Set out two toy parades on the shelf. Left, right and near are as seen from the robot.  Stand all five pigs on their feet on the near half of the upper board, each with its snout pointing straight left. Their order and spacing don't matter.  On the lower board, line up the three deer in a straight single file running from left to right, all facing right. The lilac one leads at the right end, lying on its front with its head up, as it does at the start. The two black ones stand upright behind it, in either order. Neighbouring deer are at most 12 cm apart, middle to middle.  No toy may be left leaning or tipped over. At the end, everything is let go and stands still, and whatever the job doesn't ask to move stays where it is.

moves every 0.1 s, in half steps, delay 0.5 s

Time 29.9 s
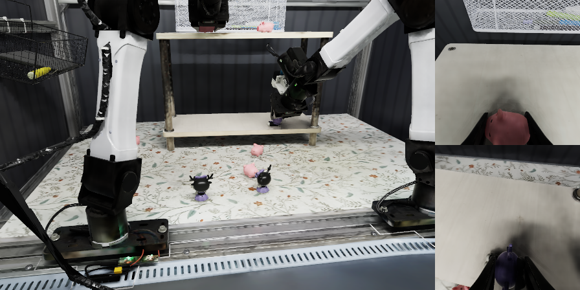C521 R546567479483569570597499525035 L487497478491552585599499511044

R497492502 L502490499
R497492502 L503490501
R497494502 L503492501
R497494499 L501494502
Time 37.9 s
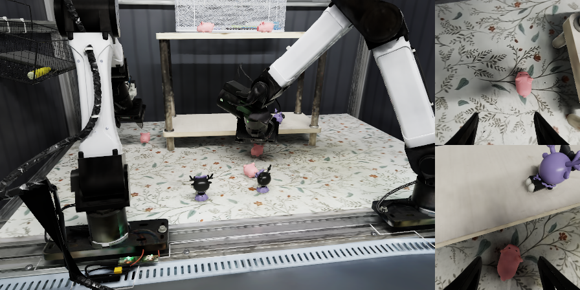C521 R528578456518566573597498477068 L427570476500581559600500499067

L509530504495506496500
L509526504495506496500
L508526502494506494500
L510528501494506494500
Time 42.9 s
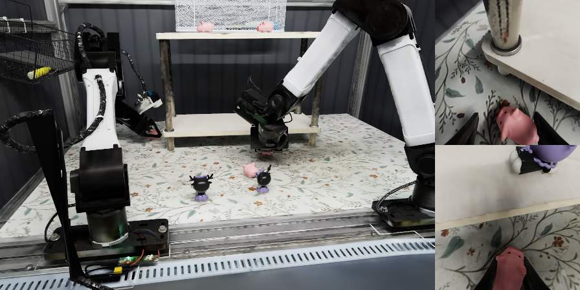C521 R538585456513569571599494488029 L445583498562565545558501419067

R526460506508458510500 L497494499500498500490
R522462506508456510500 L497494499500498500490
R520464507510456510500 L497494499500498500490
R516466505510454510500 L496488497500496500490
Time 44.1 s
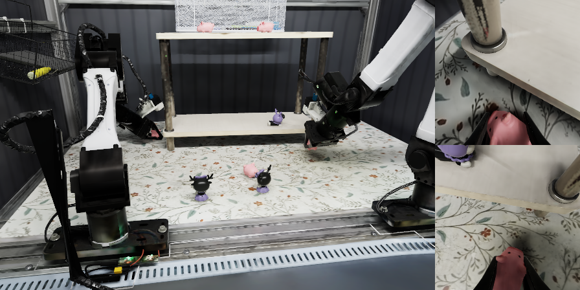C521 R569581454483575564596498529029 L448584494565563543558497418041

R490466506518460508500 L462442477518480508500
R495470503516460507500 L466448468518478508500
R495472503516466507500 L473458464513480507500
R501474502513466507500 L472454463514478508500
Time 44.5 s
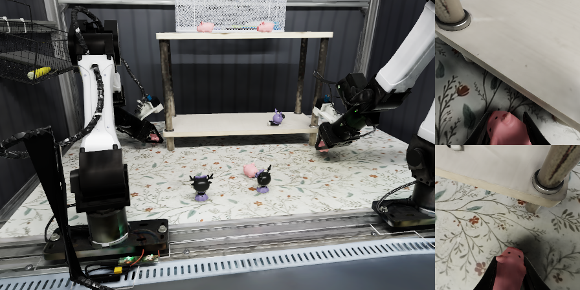C521 R576582453473575561591500542029 L449583480564562545563490423041

R499474503513462507500 L472452463515474510500
R496476505513464507500 L476458465512476509500
R500474512513464507500 L486460467512472509500
R499476510514460508500 L497462470511468512500
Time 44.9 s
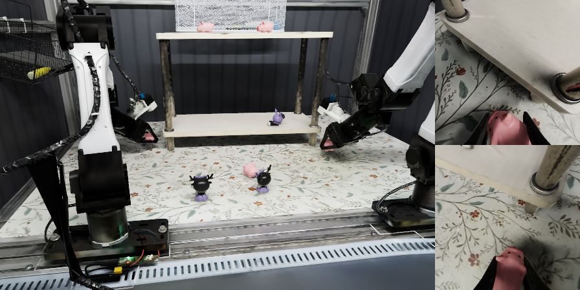C521 R580582453464572559586500552029 L447579470561561551569490428041

R496474509514466508500 L497468474510472510500
R495478507514468508500 L510470481509472511500
R494480506513466507500 L523472487511470512500
R496480509511468508500 L533480477507470512500
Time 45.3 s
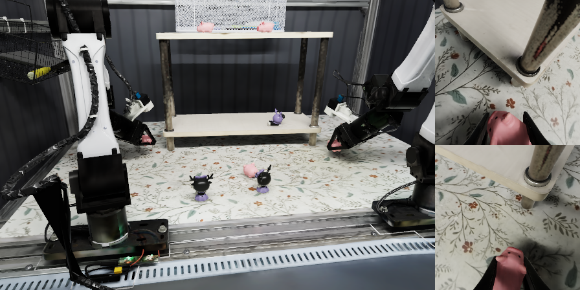C521 R583582452458572555580500560029 L447576461556560557575491434041

R497480511511472508500 L536482478507468512500
R492482507512476509500 L530484488509464511500
R489486504509478509500 L529490491509464511500
R487486505509482509500 L511486503510468510500
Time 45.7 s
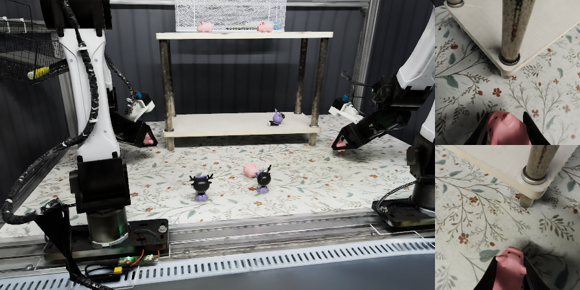C521 R586582453451571551572500569029 L454575450549563561582491444041

R487484510509484509500 L499488514512470509500
R488484511511488508500 L494488522516474507500
R489486513509490509500 L496492518516478507500
R489486513509490509500 L496494521515482506500
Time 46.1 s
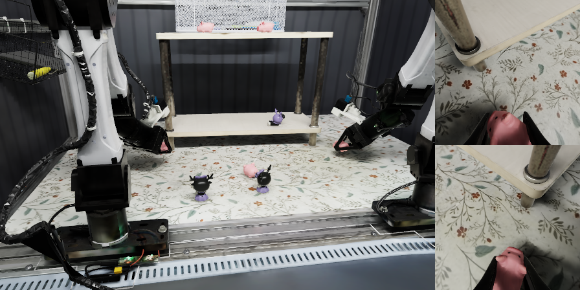C521 R588583453447570548567500574029 L464578441542567562586492450041

R488488516511490508500 L490492528515484506500
R488484516514490508500 L486490533515486506500
R487484518514492508500 L486492528515488506500
R486488517514492508500 L485496527515490506500
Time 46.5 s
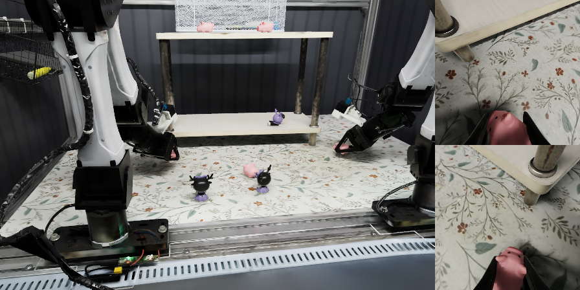C521 R588584453446570546566501576029 L467581439537568563589493456041

R487494514511492508500 L487498526515490506500
R487492510509492509500 L487494526515492506500
R486494508509492509500 L486490528515492506500
R486494508509492509500 L486490528515492506500
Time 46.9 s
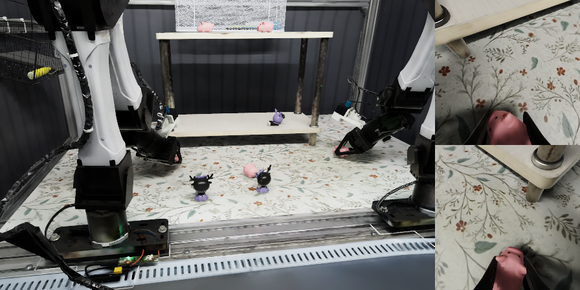C521 R588586453445570546565501576029 L467582439535568565591493458041

R485494506509492509500 L487490526512492505500
R486490503508492507500 L488488523512492505500
R487492501507492508500 L486488519510492506500
R487492501506492506500 L486488519509492504500
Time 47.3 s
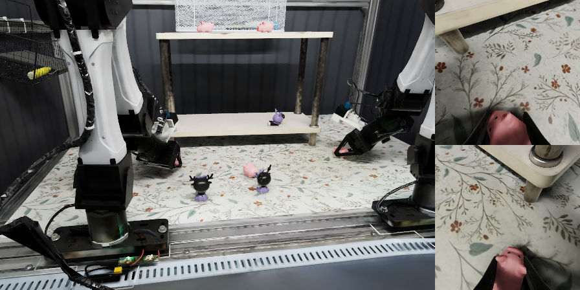C521 R588587454445570546565500576029 L467585439535567565591494459041

R487492501506492506500 L486488519509492504500
R487492501506494506500 L486488519509492504500
R488492500506494506500 L487488518507492505500
R490492499504496507500 L490490515506494503500
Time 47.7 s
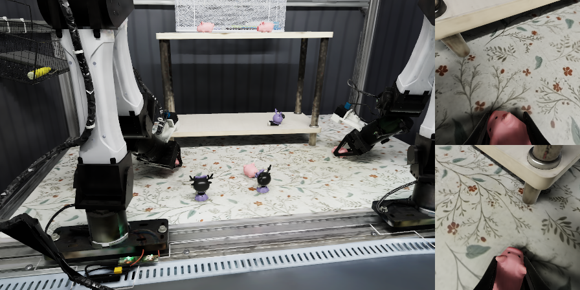C521 R588587455445569547565499576029 L467585440535566566591494458041

R493494499503496505500 L494492510505496502500
R495496498 L498494508
L500496504
hold
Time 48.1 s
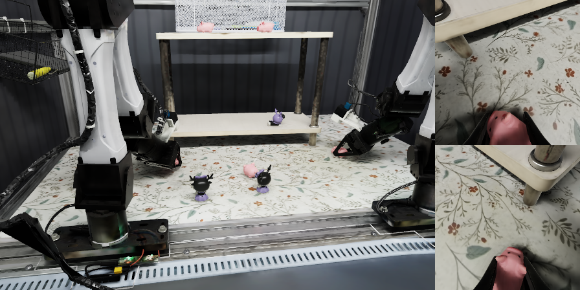C521 R588587455443567548564499577029 L466584441533566568592496460041

hold
hold
R503502498499496498500 L500508500
R505502497499492498500 L499514503498504501500
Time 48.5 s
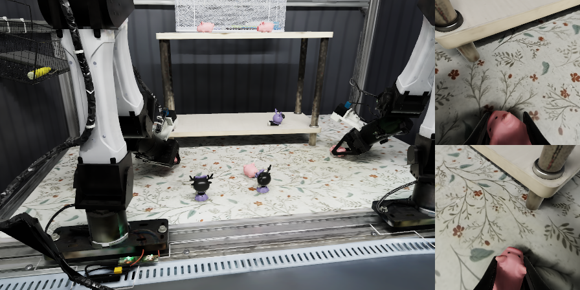C521 R586586455441565547562500578029 L465583442531564570592498462041

R505502497499492498500 L499514503
R505500502 L501506502
R504502507 L503502498500504500514
R504506507 L503500498500504500512
R505506509 L503498498500504500520
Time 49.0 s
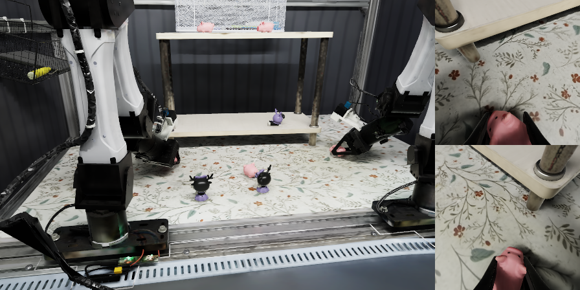C521 R586587454440565546561499579029 L465584442531565570592498462041

R507506508 L503496498500504500512
R507504505498502497514 L503490496500504500507
R507504505497502495512 L503482496
R507502505497502495521 L504470491498506501500
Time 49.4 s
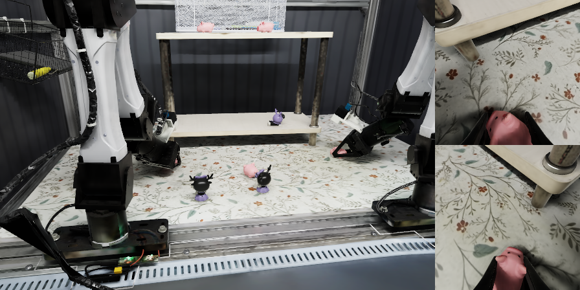C521 R586587453439565545559499581029 L465585443531564570592498462053

R508498507498502497513 L504458486500508500500
R506480506498500497508 L506450474498518501500
R504464503 L506452462497528502500
R496442500497496495500 L506466465494540501507
